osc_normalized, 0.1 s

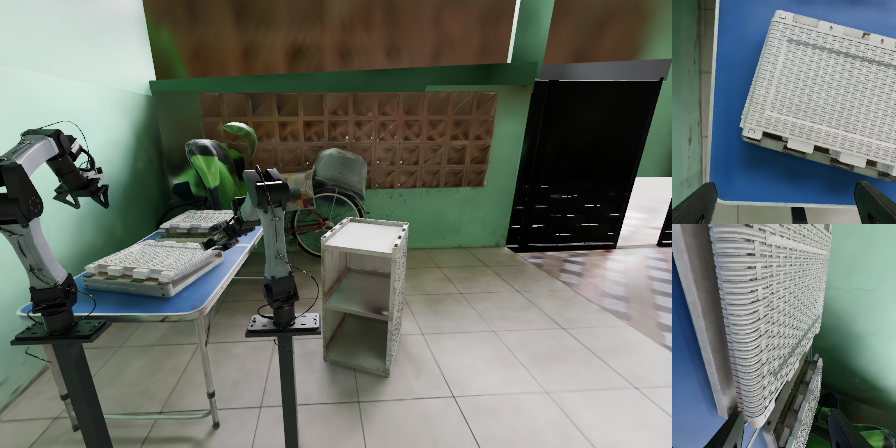R 334 -2 142, 28 86 -44, 10 42 90, 56. L 271 355 302, 45 -2 -89, -1 -100 1, 92. Camera -748 -421 537, 95 -5 -29, -5 -100 0

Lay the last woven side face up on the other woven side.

[-0.004, -0.011, 0.037, -0.004, 0.008, 0.003, -0.21, 0.000, 0.000, 0.000, 0.000, 0.000, 0.000, -1.00]
